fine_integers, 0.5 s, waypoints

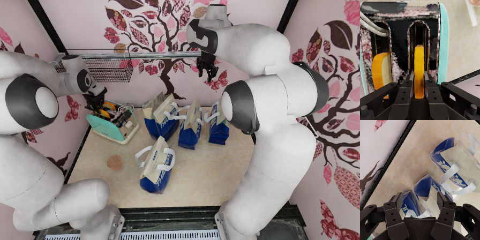R 604 -201 370, -2 5 -100, -82 -58 -1, 58. L 529 409 213, -1 0 -100, -91 42 1, 13. Camera -133 -54 881, 65 -1 -76, -2 -100 -1
60444,-20117,36996,-27627,14259,633,5793,52918,40892,21318,16949,-26386,-76,1287

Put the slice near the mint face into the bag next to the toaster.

60448,-20125,36993,-27632,14253,632,5759,53113,39646,33780,17942,-25813,-76,0
